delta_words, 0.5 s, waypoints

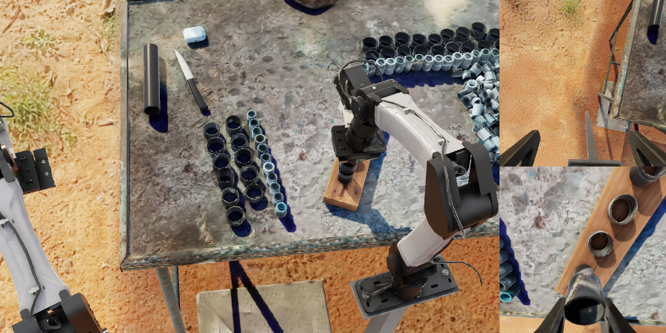R 216 1150 720, -6 99 13, 99 4 13, 39. L -403 959 550, -14 89 44, 95 0 31, 92. Camera 1255, 0 86 52, 100 0 0

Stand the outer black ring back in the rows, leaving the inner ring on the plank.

R left 75 up 16 near 31 tipaway 1 ccw 3 tipleft 3 close 8 L right 0 tipaway 0
